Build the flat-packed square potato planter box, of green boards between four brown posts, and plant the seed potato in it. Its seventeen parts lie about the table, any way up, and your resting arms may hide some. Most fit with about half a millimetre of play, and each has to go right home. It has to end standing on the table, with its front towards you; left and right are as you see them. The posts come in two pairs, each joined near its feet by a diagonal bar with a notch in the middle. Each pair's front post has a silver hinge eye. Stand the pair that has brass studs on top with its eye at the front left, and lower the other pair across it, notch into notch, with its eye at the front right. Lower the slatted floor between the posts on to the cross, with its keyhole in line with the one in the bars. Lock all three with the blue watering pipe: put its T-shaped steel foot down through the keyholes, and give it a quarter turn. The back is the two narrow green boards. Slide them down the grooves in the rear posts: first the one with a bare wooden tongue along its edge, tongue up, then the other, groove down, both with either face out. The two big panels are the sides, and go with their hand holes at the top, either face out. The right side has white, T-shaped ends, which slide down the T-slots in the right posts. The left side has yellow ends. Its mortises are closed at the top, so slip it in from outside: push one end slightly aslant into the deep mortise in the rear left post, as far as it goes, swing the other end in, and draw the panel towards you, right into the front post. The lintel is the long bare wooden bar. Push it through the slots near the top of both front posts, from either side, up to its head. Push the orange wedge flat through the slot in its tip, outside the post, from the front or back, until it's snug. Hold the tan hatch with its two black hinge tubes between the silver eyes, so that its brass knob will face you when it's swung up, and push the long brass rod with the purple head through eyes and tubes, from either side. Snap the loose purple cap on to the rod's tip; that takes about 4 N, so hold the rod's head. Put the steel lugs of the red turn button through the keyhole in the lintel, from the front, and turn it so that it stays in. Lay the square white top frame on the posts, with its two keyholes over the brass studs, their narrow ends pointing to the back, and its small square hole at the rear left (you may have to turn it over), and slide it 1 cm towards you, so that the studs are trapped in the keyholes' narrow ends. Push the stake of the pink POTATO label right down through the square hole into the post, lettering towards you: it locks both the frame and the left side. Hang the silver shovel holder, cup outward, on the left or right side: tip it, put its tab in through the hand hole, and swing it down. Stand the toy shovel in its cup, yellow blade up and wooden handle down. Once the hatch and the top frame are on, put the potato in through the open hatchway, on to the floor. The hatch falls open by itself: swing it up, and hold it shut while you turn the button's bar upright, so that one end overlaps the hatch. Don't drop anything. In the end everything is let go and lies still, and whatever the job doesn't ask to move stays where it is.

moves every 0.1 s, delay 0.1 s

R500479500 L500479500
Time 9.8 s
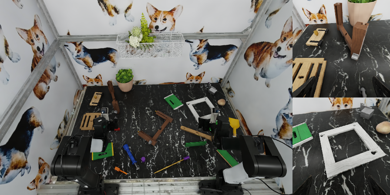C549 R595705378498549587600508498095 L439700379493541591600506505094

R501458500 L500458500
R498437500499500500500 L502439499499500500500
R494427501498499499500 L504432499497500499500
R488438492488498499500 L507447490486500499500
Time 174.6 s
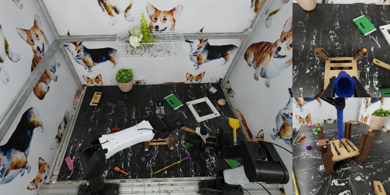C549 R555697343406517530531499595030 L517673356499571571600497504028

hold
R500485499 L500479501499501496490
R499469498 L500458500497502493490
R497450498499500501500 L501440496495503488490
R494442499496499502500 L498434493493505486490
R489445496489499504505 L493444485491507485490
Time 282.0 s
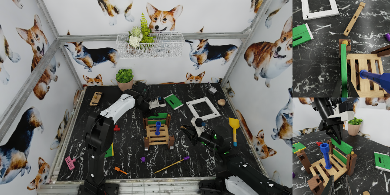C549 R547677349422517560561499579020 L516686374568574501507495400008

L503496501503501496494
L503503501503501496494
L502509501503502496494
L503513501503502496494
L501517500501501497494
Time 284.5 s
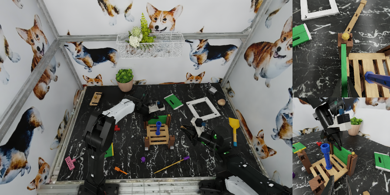C549 R547677349422517560561499579020 L517694374572570503505499400008

hold
L499501499499500500514
L499501500499500500511
L499501499499500500509
hold
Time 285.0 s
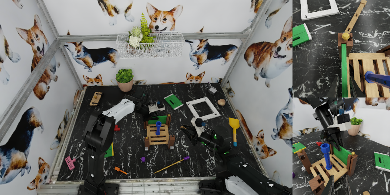C549 R547677349422517560561499579020 L517694374572570503505499400019

hold
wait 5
R502507514498502497532 L494494500
R505514527495504495532 L489488500
R507516539494506493518 L484483500
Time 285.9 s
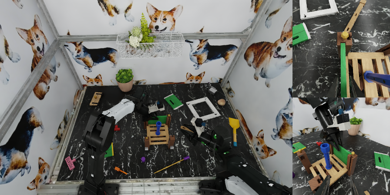C549 R548679350423519561562500579043 L516694373571570501505497400019

R505507534497505495500 L487481501
R505501534500505495514 L482474502503500501500
R506500537500506494514 L476468503504499501500
R509508545497507492508 L471461503505499501500
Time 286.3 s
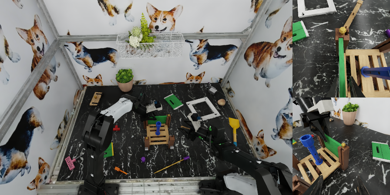C549 R549686359427531561566505575061 L512693373572569498504494400019

R508506536498506493500 L477463502505499501500
R508510534497506493520 L488469500506500500500
R508514535495507492520 L498476498505501500500
R510519542492508491511 L501480498505501500500
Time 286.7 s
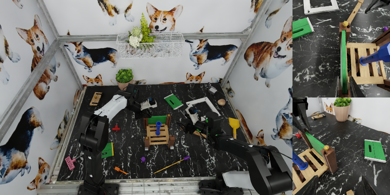C549 R551689370433537564570503571079 L505688374571570500506494400019

R509514533494506493500 L501481500505501499500
R510515533494506493510 L502480501506501499500
R510519534493507492510 L502481502506501499500
R511523541491508491506 L502485502505500499500
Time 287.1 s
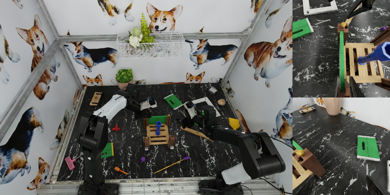C549 R553694380439545565574503567091 L505686373571570500505495400019

R510518531492506492500 L501493502
R511518530492506492500
R511521532491507492500 L500504501
R511524538490507491500 L500505501
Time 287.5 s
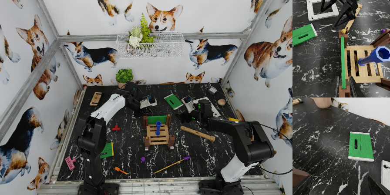C549 R554698391446553565578502562093 L505682373572569502505499400019

R511523529491506492500 L500504501
R511520523492506493500 L500504501
R510518519492505493500 L500504501
R509517520493505494500 L500504500
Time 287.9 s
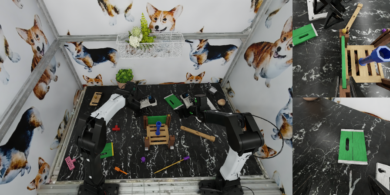C549 R556703400453561564582501558094 L505682374572570503505499400019

R508516518493504494500 L500504500
R508515513494503495500 L499504499
R507514511494503496500 L499504499
R506513510495503496500 L500504499
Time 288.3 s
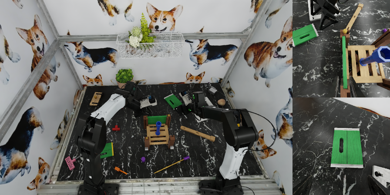C549 R557706405458565563583501555094 L505682374572570504505500400019

R506512510496502496500 L500503499
R505511510496502496500 L500503499
R505511510496502497500 L500503499
R505509508496502497500 L500502500
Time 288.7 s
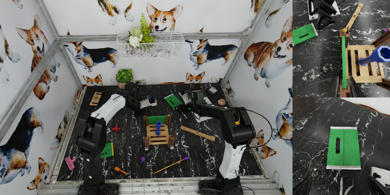C549 R558708408460568562584500554094 L505683374572570503505499400019

R504508505497501498500
R504508502497501498500
R503507502498501498500
R503507502498501498500
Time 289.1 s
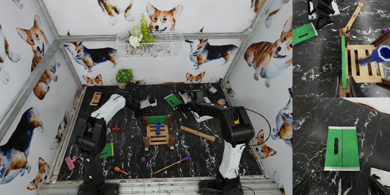C549 R558708409461569562585500553094 L505683374572570503505499400019

R503507502
R502506502
R502503502
hold
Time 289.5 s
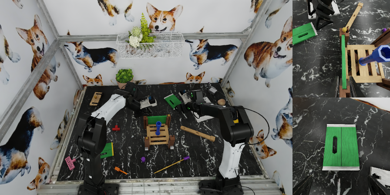C549 R559710409463570561585500552094 L505684374571570503505498400019

hold
hold
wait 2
R496505504
R493509508
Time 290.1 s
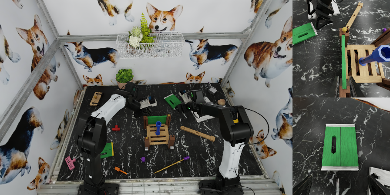C549 R559710409463570561585499552094 L505684374571570503505498400019

R491512510
R493508508
R492503508
R491499509503499502500
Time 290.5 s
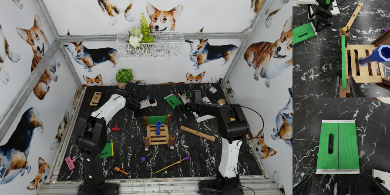C549 R559715411465572559586500552094 L505684374571570503505498400019

R490499510503499502500
R490501509503499502500
R489503508
R489502508
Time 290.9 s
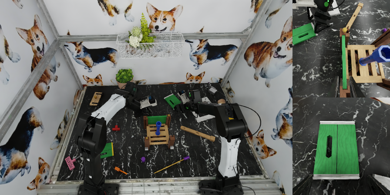C549 R559716413464572559585499552094 L505683374572570503505499400019

R489500507
R491499505
R492498502
R493498502
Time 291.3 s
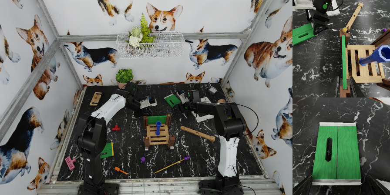C549 R558717415464572560585499552094 L505683374572570503505499400019

R493498502
R493498502
R494498501
R496498501
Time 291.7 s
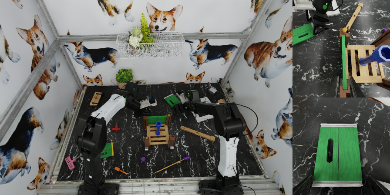C549 R557717415463571560585499553094 L505683374572570503505499400019

hold
hold
hold
hold
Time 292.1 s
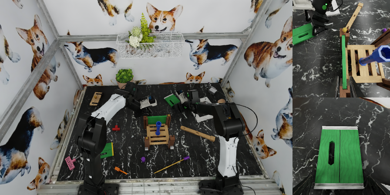C549 R556716415463570561585499553094 L505683374572570503505499400019

R499503501
R498505503
R497506504
R496506505
R495503507500501500500
R496502507
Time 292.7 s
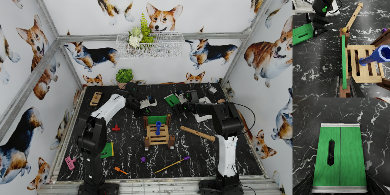C549 R555719416463571560585500553094 L505683374572570503505499400019

R498501506
R500501503
hold
hold
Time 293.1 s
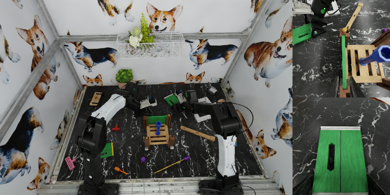C549 R554719417463570561585500552094 L505683374572570503505499400019

hold
hold
hold
hold
hold
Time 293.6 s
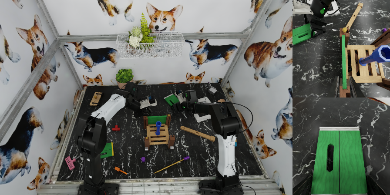C549 R554719418463570561586500552094 L505683374572570503505499400019

R500500499500500500460
R500501499499499500460
R500495499499499500460
R500489499499499500460
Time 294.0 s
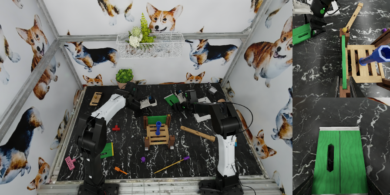C549 R554719418463570561586500552086 L505683374572570503505499400019

R500478498500499500460
R500467498
R500468498
R500469498
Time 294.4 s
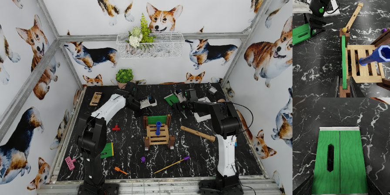C549 R554718418464572559586501552086 L505683374572570503505499400019

R500472500503499500490
R499473502504499501490
R499473503505499501490
R499473504506500501490
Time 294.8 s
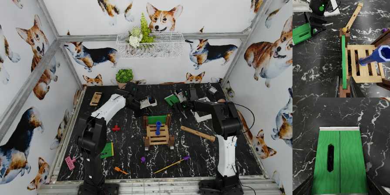C549 R555717416464574557586502552086 L505683374572570503505499400019

R499475504506500501490
R499482503504500501490
R500493502
R500502500
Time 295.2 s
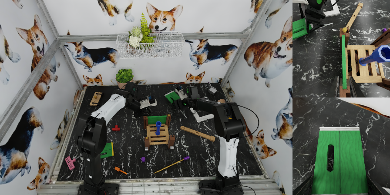C549 R554710417463571561586500552086 L505683374572570503505499400019

R500504500
R500504500
R500504500
R500504500
R500504500
R500504500
R500504500
R500503500
R500503500
R505485488499499500490 L498481490505504498500
R510467476498498501490 L496462480511507495500
R509451462496497502490 L495447469516510493505
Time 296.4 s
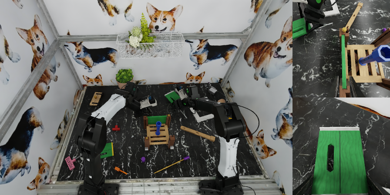C549 R554709417463571560586500552086 L505683373571570503504499400019

R507439453495495504490 L494435461521512491505
R502440447492493506490 L494437457522514490500
R497453439487491506490 L493448457521514491500
R493471438483490506490 L493465461518513492500
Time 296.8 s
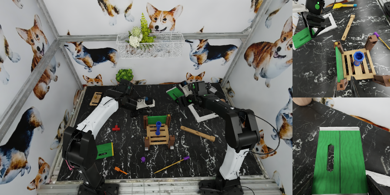C549 R556689407458568560583503555086 L503664364577563509495520402023

R490481440481490506490 L494475465515511494500
R489481444483490506490 L495479468514510494500
R491484459488493505490 L497484478511507495500
R490479460489493506490 L496486478512507495500
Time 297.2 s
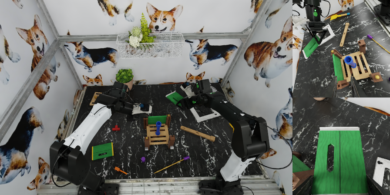C549 R554682393451574546579516559086 L501657354581558509486534407023

R487476458489492507490 L496488477513507494500
R483472453488490508490 L495488473515508494500
R480471448487489509490 L495489472517508493500
R478472446486489510490 L495491473518509493500
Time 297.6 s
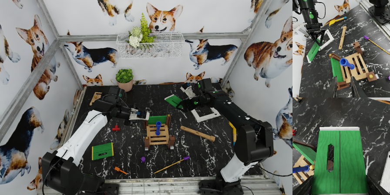C549 R551677384444575536574525562086 L500655347584554510482544412023

R478475444485489510490 L495496474518509493500
R477478443484489510490 L496507476518508494500
R476479443483489510490 L496517478518507494500
R476479445484490510490 L496523479518507494500
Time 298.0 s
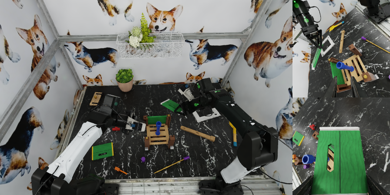C549 R545671371436573522566537566086 L498657338587549510478556420023

R475481446483490511490 L498512488515505494500
R474483445483490511490 L500500496512504495500
R475484447483490511490 L502491502509503496500
R474489447483491511490 L501492501506502497500
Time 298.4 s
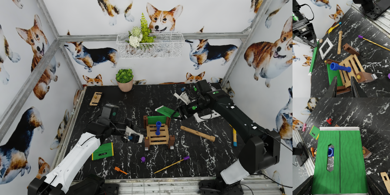C549 R537667359429570507555550567086 L497663334588546511476564427023

R474494447482491511490 L500494500505501497500
R475499449482492510490 L500494501504500497500
R481498461486494508490 L500496500503500498500
R484501471489496507490 L499498499
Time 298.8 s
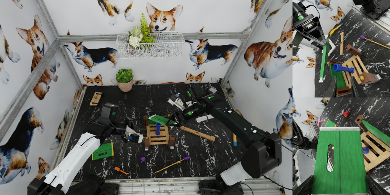C549 R528666347424564492545562564086 L498661334589543511476567430023

R486502478492497506490 L499501499
R486504479493497505490 L499503499
R487504482494497505490 L499503500
R490502484495498504490
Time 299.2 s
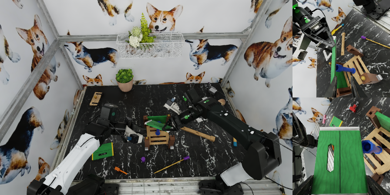C549 R524669342422561486541567561086 L498661334590543512477568431023

R492501486495498504490
R494500486495498504490
R494500486495498504490
R494502485495498503490
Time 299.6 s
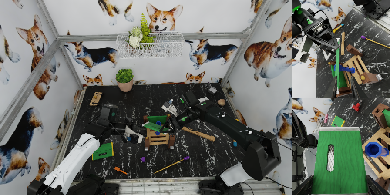C549 R521671340421559484540569560086 L497661334590543512477568430023

R495501485495498503490
R497499487496498503490
R500498489496499503490
R501497489497499502490
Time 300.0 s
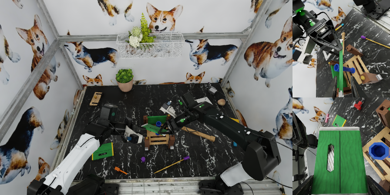C549 R519672339420558483539570560086 L497661334590543512477568430023

R501497489497498502490
R501496489497498502490
R501497490497498502490
R501499492497499501490
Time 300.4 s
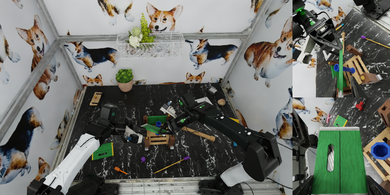C549 R519671338420557482537571560086 L497661334590543512477568430023

R501500494
R501501497
R501501498
hold
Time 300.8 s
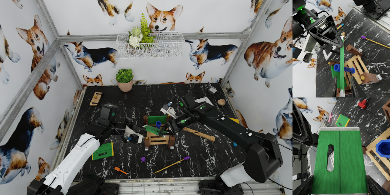C549 R519671337419556481536573559086 L497661334590543512477568430023

hold
hold
hold
hold
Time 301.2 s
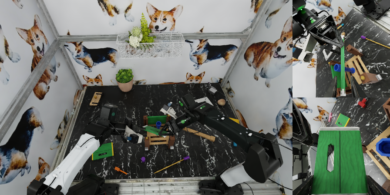C549 R519671336419556480536573558086 L497661334590543512477568430023

L510504501499501501500
L518507502
L520508504499501502500
L517507505
L513506507
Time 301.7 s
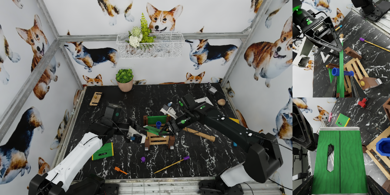C549 R519671336419556480536573558086 L501663333589544508475565428023

L513505507
L513506506
L512508505
L511508505
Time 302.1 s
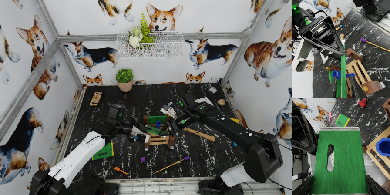C549 R519671336419556480536573558086 L505664334589544509475565429023

L510507505
L510507505
L510507504
L511508504
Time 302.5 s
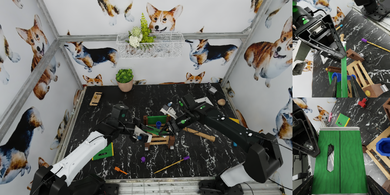C549 R519671336419556480536573558086 L507665335589544509475565428023

L508506503
L505505504
L503503503
L503503503
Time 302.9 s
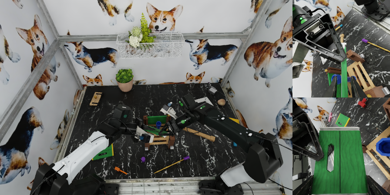C549 R519671336419556480536573558086 L509666335589544509475565428023

L503504502
L503504502
L502503501
L501502501
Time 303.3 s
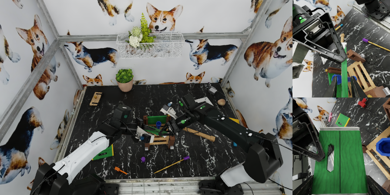C549 R519671336419556480536573558086 L509667336589544510475566429023

hold
L501500500500500500478
L500500500500500500478
L500500500500500500492
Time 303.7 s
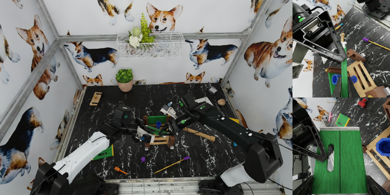C549 R519671336419556480536573558086 L509667336589545511475566429008

L500500500500500499494
L500500500500500499494
L500500500500500500494
hold
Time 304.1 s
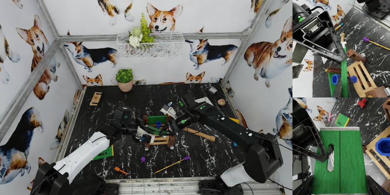C549 R519671336419556481537573558086 L509667336589544511476566429008

hold
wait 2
R500500500500500500514
R500500500500500500510
R505497502500500500509
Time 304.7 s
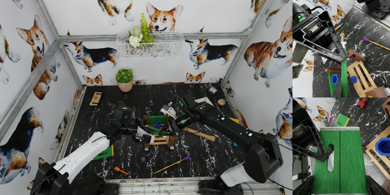C549 R519671336419556481537573558089 L509667336589544511476566429008

R509494503
R521486505
R530477508 L501498500
R524479506 L501498500
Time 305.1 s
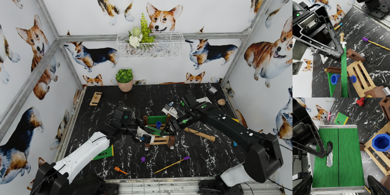C549 R523670337420557481538573557093 L509668336589545511475566429008

R514487499 L501498500
R505496493498497500500 L501498501
R502497494498497500500 L500498501
R500496497 L500498501
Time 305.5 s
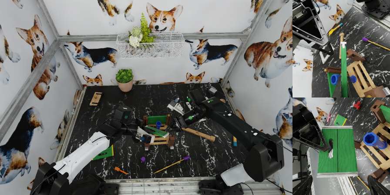C549 R528667339420557482538572558094 L509668336589545511475566429008

R500495499 L500497501
R499496500 L500497501
L500498501
hold
